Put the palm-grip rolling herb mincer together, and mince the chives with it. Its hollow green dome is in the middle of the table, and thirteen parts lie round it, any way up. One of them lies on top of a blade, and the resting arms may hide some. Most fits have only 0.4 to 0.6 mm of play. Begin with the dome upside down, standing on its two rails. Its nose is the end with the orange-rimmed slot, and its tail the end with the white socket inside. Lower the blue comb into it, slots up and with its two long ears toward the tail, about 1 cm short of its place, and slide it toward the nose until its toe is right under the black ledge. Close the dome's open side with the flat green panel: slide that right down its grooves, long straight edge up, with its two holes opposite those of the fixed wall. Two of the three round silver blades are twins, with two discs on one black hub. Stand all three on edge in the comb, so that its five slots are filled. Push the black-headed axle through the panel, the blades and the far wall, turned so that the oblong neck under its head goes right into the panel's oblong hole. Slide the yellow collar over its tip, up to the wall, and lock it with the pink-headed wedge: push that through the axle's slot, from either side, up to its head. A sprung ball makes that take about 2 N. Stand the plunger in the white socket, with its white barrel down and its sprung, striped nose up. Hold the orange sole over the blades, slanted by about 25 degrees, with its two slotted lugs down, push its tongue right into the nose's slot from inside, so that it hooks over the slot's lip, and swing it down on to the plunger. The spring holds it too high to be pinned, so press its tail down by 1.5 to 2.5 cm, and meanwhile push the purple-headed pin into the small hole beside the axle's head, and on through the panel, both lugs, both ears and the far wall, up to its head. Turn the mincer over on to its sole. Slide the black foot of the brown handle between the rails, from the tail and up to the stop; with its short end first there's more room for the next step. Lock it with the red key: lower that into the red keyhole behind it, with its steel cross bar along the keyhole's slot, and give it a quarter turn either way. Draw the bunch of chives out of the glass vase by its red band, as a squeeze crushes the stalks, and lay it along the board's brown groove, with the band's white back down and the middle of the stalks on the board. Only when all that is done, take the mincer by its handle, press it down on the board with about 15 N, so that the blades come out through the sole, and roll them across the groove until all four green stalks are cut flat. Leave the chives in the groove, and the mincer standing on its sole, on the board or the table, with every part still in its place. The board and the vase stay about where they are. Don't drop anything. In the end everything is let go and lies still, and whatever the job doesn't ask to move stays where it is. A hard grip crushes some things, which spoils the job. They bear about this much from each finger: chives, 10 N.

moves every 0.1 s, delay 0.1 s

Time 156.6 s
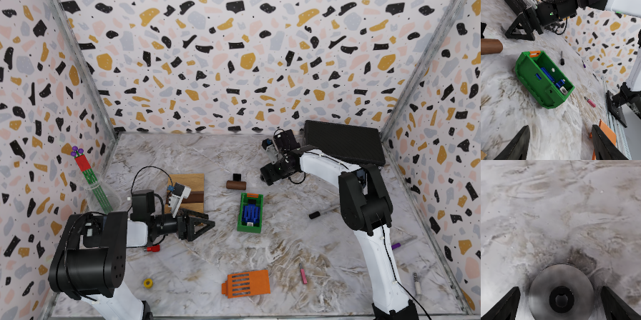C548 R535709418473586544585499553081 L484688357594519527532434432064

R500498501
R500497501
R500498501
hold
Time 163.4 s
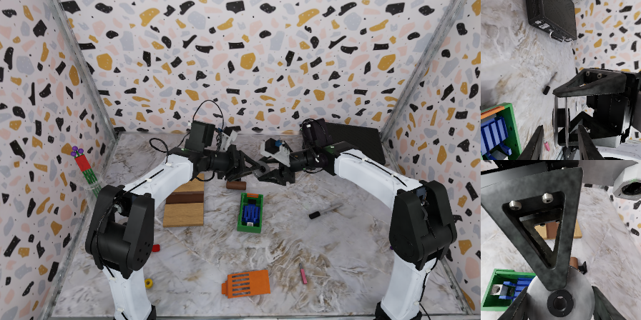C548 R519663385415551515508484598059 L517662385587543523547413483035

L502499502
L502499502
hold
hold
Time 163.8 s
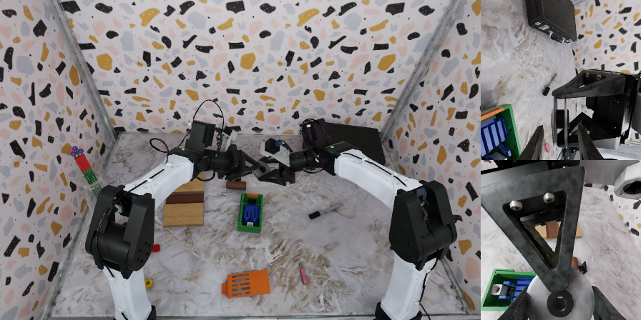C548 R519663385415551515508484598059 L517662386587543524547413483035

hold
L500500500500500501464
L500500500500500501464
L500500499499500500486
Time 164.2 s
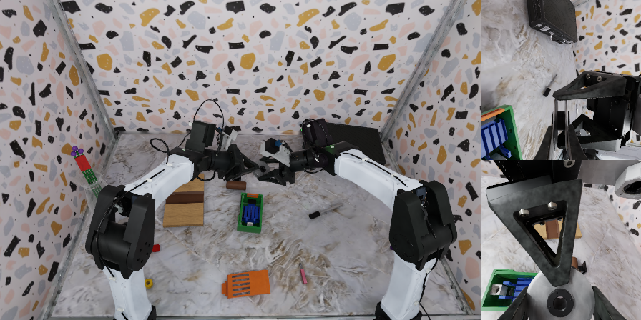C548 R519663385415551516508483598059 L517662386587543525548414484014

L500499498499500500486
L500499498499500500486
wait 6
R500501500500500500526
R500501500500500500526
R500501500500500500523
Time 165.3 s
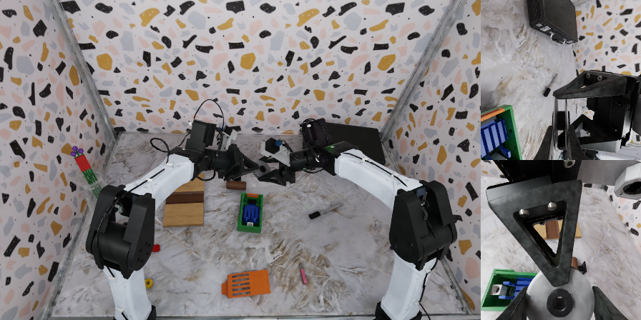C548 R519663385415551516508484598072 L517662386587544524548414485014

hold
L499498502
L499498502
L499498502
L499498502
L499498502
L499498502
L500498501
L500498501
L501498500
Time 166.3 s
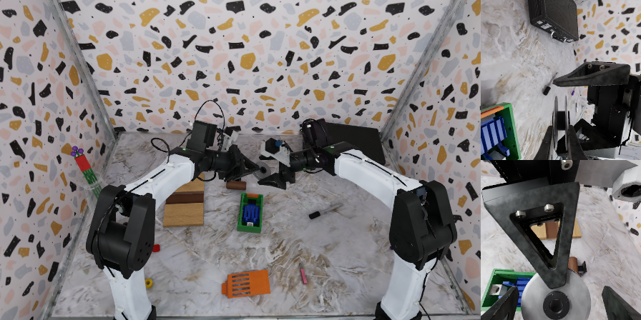C548 R519663385415551516508483598084 L517662385587544524548413485014

hold
hold
hold
hold
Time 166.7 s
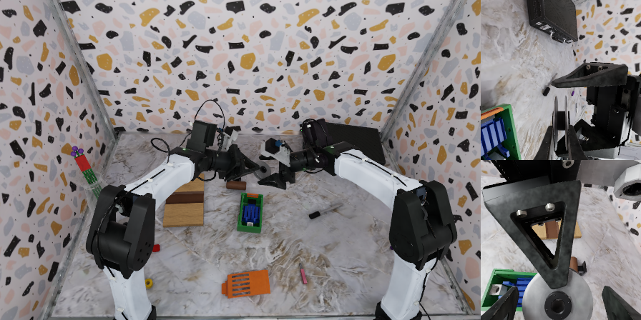C548 R519663385415551516508483598084 L517662386587544524548413484014

R510494498 L505498503499499506490
R520488497 L511496507497497511490
R531481493 L516493504494494524490
R539471489 L520501497488492535490
R542477488497502504500 L509528483484491545490
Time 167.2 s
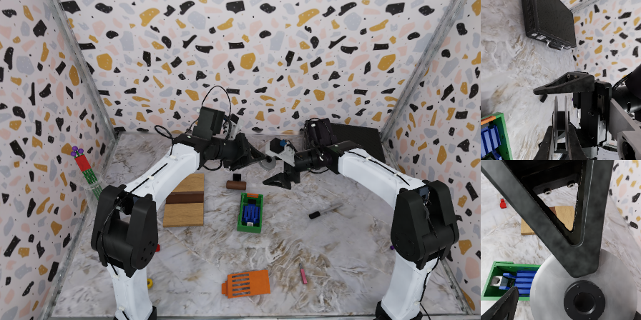C548 R525664386417553516510486598084 L523652389582549529555419481014

R541487489493505507500 L495552471482491551490
R535514490486509510500 L477582464482491554490
R529536492480513512500 L468594465484493555490
R524544490478516514500 L463592468489496553490
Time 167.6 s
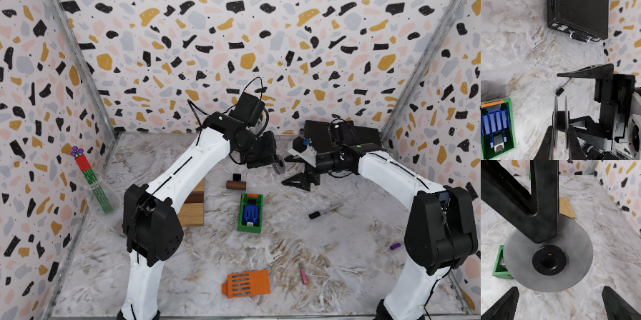C548 R541670384417552519522500597084 L529659382551582527586450490014

R522539491480517515500 L463581473494499551490
R522530490482518517500 L466560479498500542490
R522525489484518517500 L468548483499501536490
R517515490488515516500 L472536488498499526490
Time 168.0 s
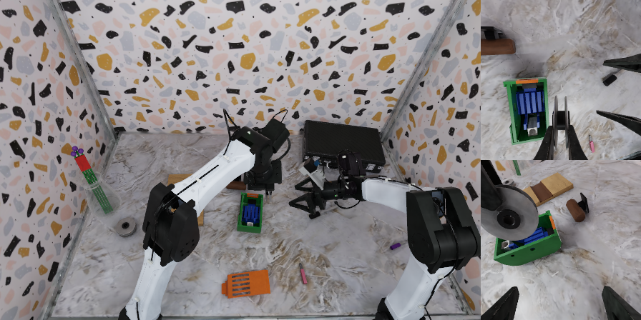C548 R550690377416549523541530586084 L525675375519595526598484488014

R511504493492511514500 L476529493497499519490
R504491501499506510500 L479525494496498515490
R500485504502502507500 L482523493495498512490
R498484504504500505500 L483524492494498511490
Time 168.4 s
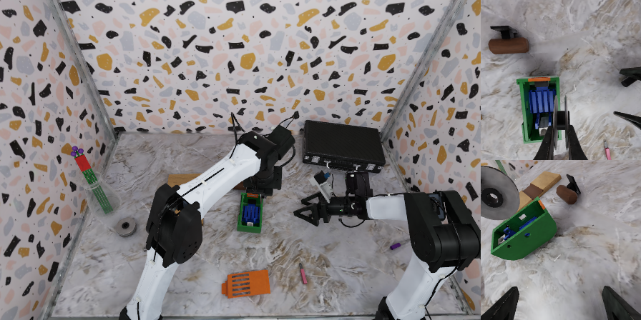C548 R553695374415545528547541578084 L523676375512595528599491488014

R498486502503499504500 L484523492494498511490
R499487501503499504500 L487521493494499509490
R499488500503498503500 L491514495496499506490
R499489500503499502500 L495505497498499503490
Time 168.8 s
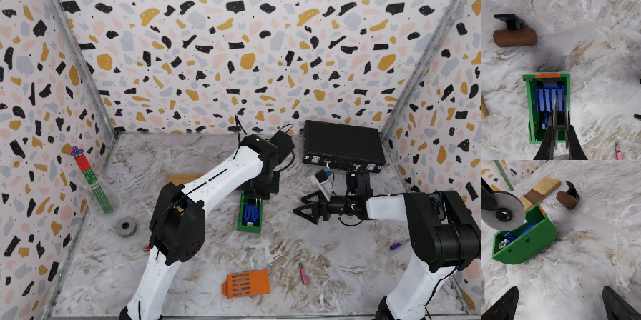C548 R553694375414543529547541578084 L520681373504597524599499489014

R500491500 L498498499
R500494500 L501497500
R500498500 L502497501
L502497502
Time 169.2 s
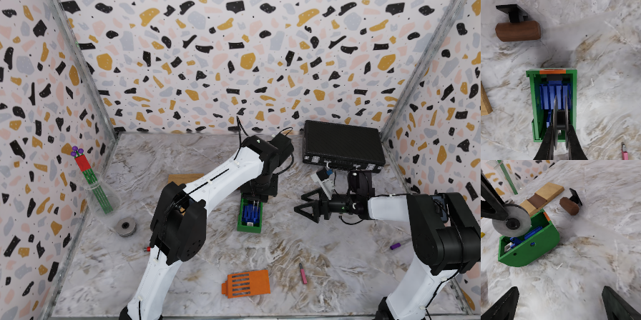C548 R553691375413541529546540580084 L518682372501597523599501489014

L502497502
L502497501
L502497501
L502497502
L502497501
L502497501
L501498501
L501498501
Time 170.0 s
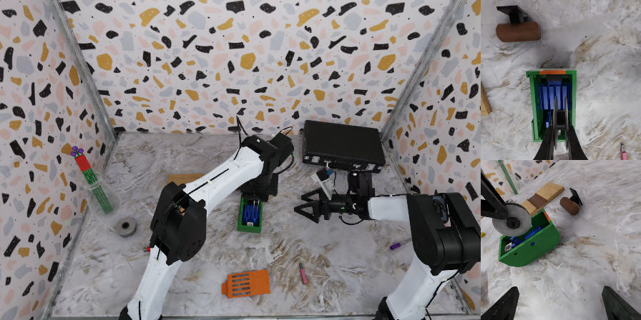C548 R553691375413541529545540580084 L518682373502597523599501489014

hold
hold
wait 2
L502505501501500499490
L503510502502499500490
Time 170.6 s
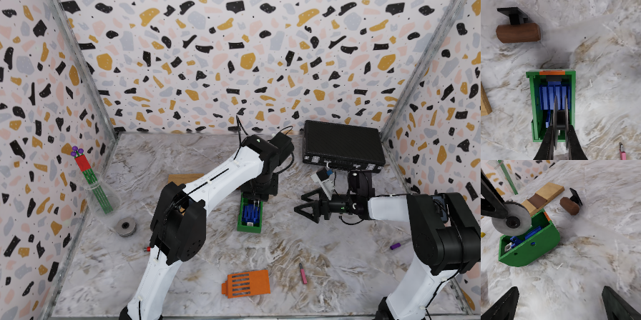C548 R553691375413541529545540580084 L519682373502597523599501489014

L502514502
L500516500
L500515500
L500511499
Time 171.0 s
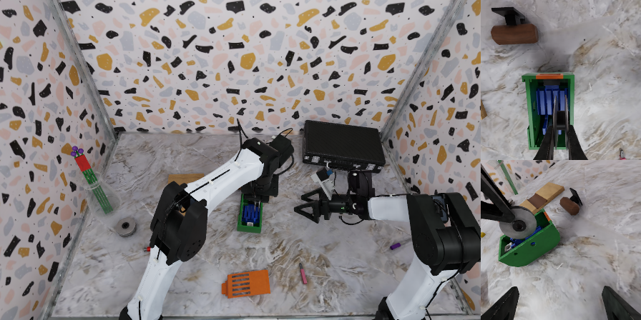C548 R553691375413541529545540580084 L519685374503597524600500490014

L500510499
L499512499
L498513498
L498511498
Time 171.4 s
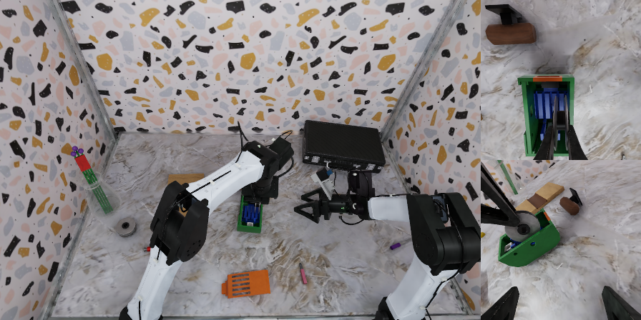C548 R553691375413541529546540580084 L520687374503597525600500490014

L498508498
L499505499
L498504499
L498504498
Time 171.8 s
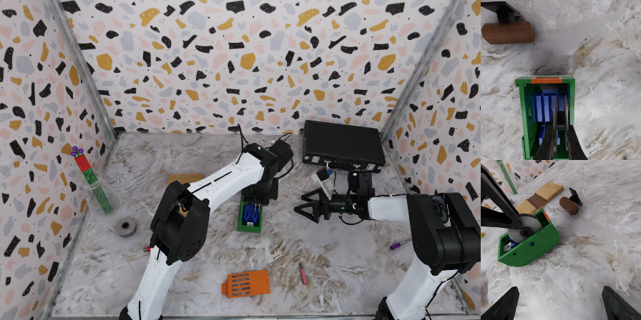C548 R553691375414541529546540580084 L520689374503597525600499490014

L498504497
L497504497
L497503497
L498500499
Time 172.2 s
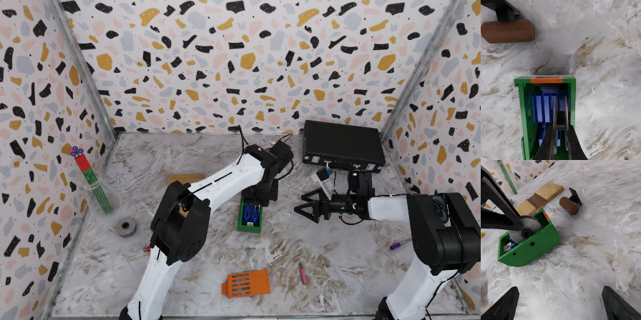C548 R553691375414541529546540580084 L519690374502597524600501490014

L500498500
L500497500
L500497500
L500497500
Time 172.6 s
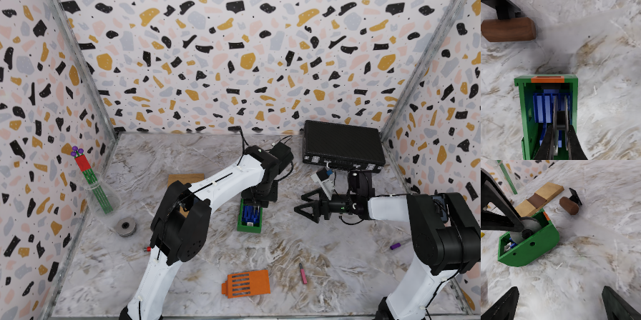C548 R553691375414541529546540580084 L519690373501597525600501490014

L500497500
L500497500
L500497500
L500497500
L500497500
L500497500
L500498500
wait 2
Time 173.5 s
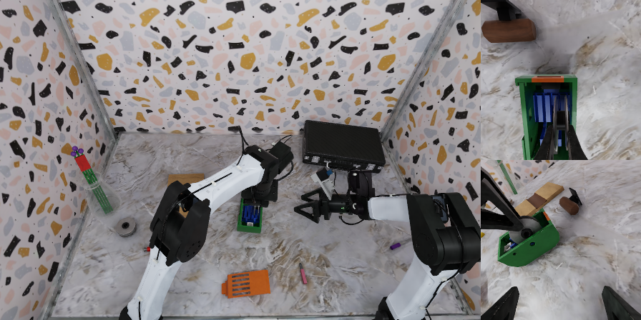C548 R553691375414541529546540580084 L519690373502597525600501490014

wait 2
L501500499
L503500499
L504502499
L505503499500501500490
L503506500
L501509501
L500509502
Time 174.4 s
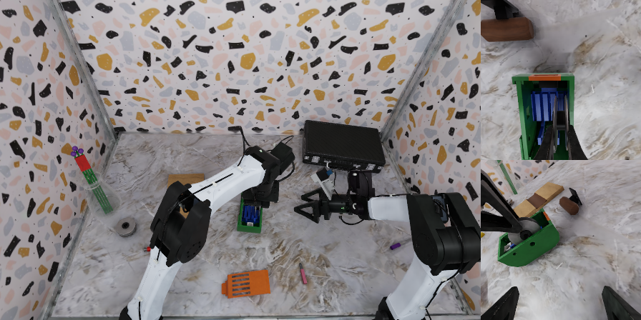C548 R553691375414541529546540580084 L520690373502597525599501490014

L499511502
L499511503
L498512504
L498510503
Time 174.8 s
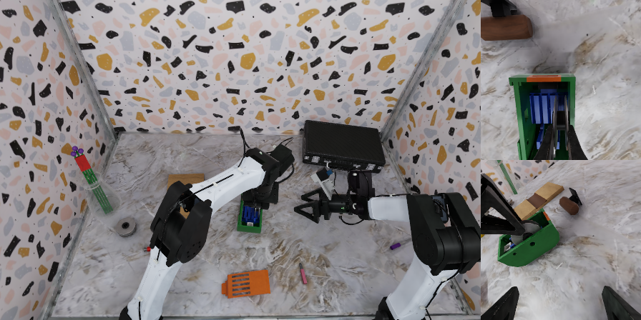C548 R553691375414541529546540580084 L520692373502597525599501490014

L500507503
L500506502
L500505502
L500505502
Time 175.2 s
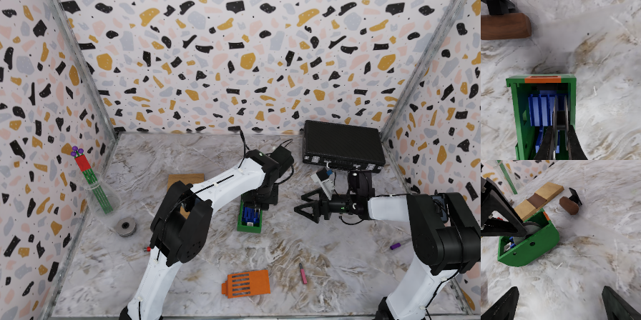C548 R553691375414541529546540580084 L520693373502597525599501490014

L500504502
L500504502
L500503502
L500503502
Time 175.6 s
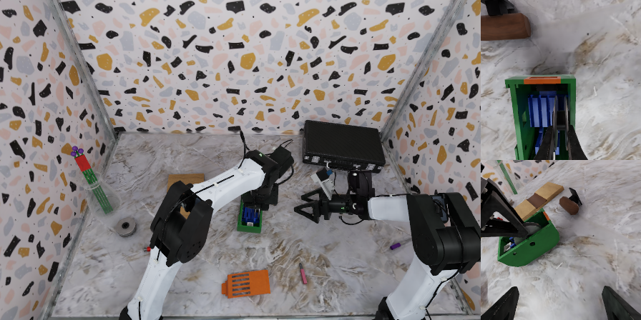C548 R553691375414541529546540580084 L520693373502597525599501489014

L500502501
L500502501
L500502501
L500502501
L500502500
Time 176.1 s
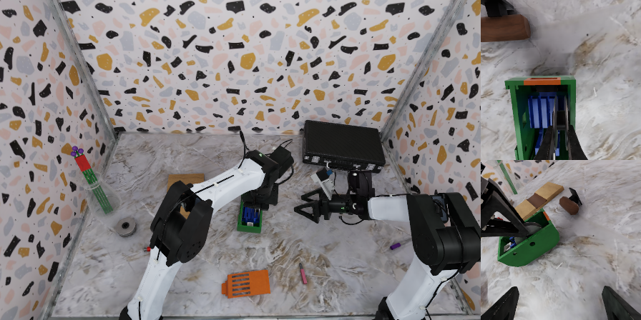C548 R553691375414541529546540580084 L520693373502597526599501489014

L500502500
L500502499
L499502499
L499502499
L501501499499500500523
L502499499500501500523
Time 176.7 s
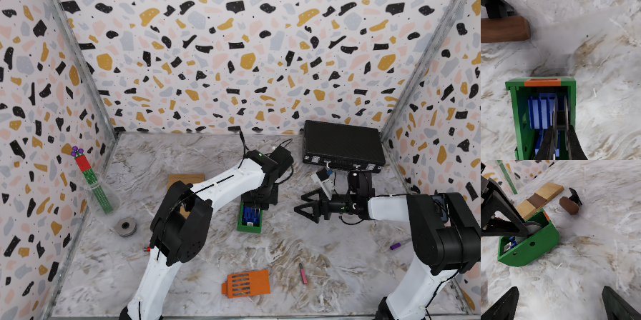C548 R553691375414541529546540580084 L520693373502597526599501489015

L502499499500501500519
L502499499
L502500498
L501499498
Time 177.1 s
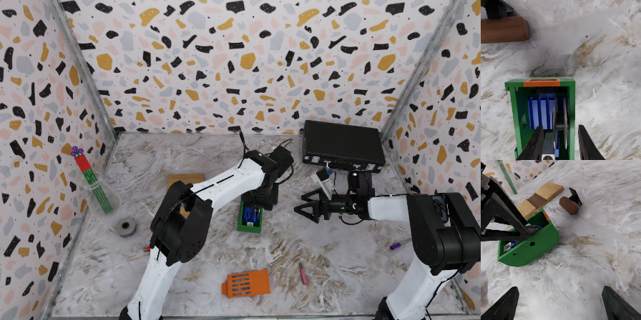C548 R553691375414541529546540580084 L520693374503597526599500489036

L501500498
L501500498
L501500498
L501500498
L501500498
hold
L500489495499500500540
L500478492500499500540
L499462490500499500527
L499449488501499499507
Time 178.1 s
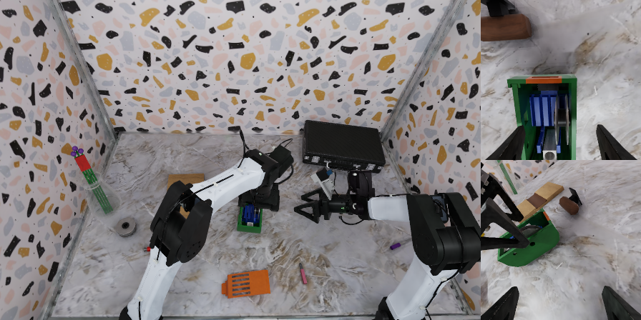C548 R553691375414541529546540580084 L520691372501597525599501488078

L475453499502496500500
L450463510502494501500
L427479517502492503500
L413492523502491504500
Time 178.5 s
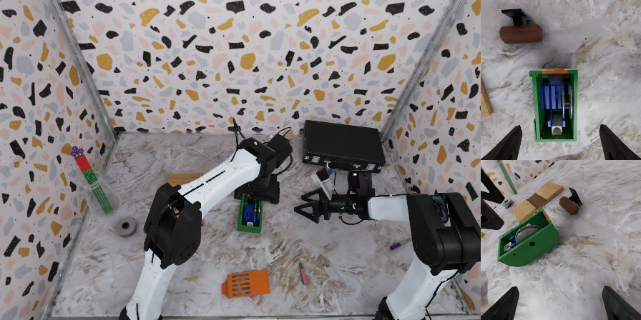C548 R553691375414541529546540580084 L514681373502596526600500491081

L412501519502492504500
L420502516505494503500
L423501511506495503500
L424500508508495503500
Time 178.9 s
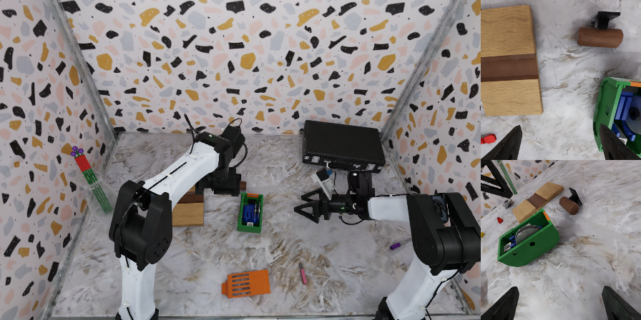C548 R553691375414541529546540580084 L485683377495597523600505503081

L423500503507495503500
L422503499506496503500
L422504493505497503500
L424506488504499502500
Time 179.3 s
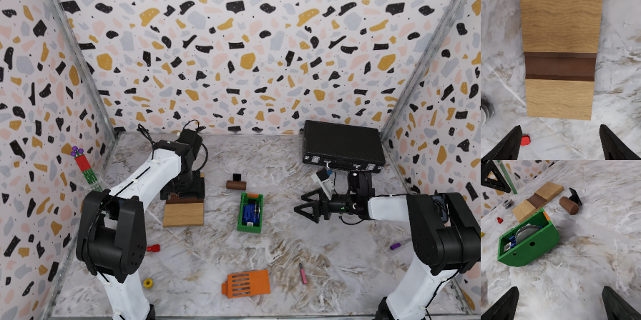C548 R553691375414541529546540580084 L459686375490597524599508511081

L432506485502502500500
L439505484501505498500
L449503485501508496500
L456503484501509495500
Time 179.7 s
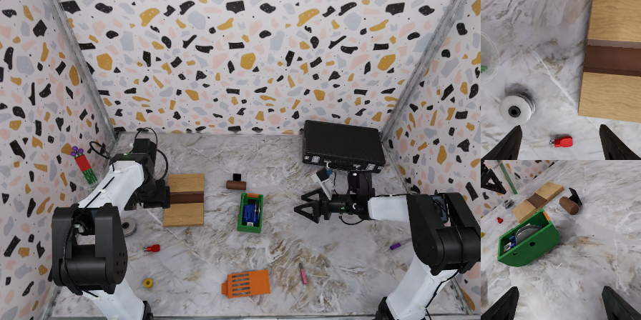C548 R553691375414541529546540580084 L434690369489597521599508515081

L464501484502510495500
L468500483503510494500
L473499484504510495500
L476499485504509495500
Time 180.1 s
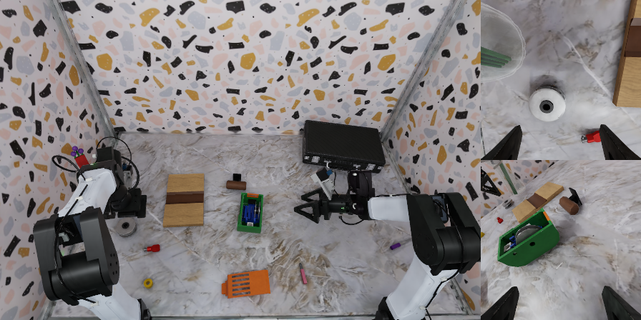C548 R553691375414541529546540580084 L420692362495598520599503511081

L487498492504508497500
L496497498504506498500
L503496501503505498500
L503495502503503499500
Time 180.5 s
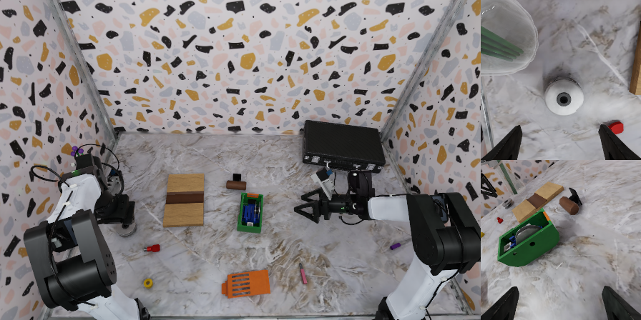C548 R553691375414541529546540580084 L415693359499598521600500505081

L503495502503502499500
L502495502503501499500
L502496502
L501498501
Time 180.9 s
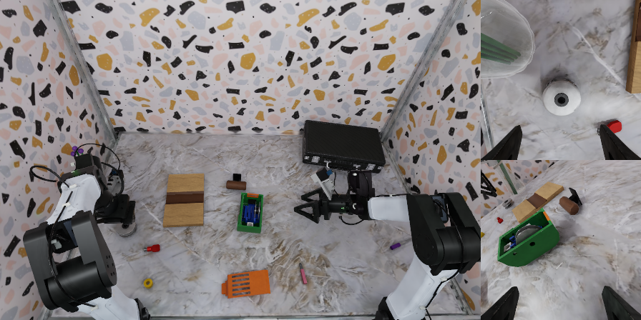C548 R553691375414541529546540580084 L415692359500597523600499503081

hold
hold
hold
hold
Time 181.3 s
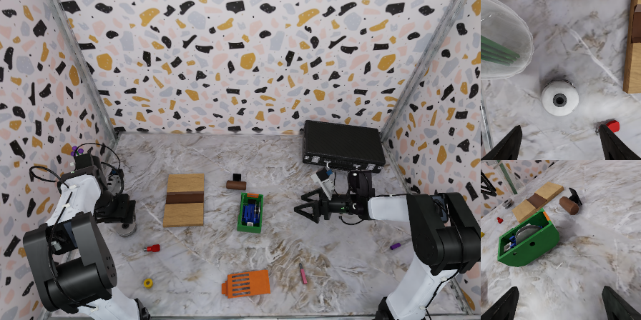C548 R553691375414541529546540580084 L416692359501597524600499503081

L499507500502499500500
L499515500504499499500
L499522502505499499500
L498522506507500499500
L497518510508500500500
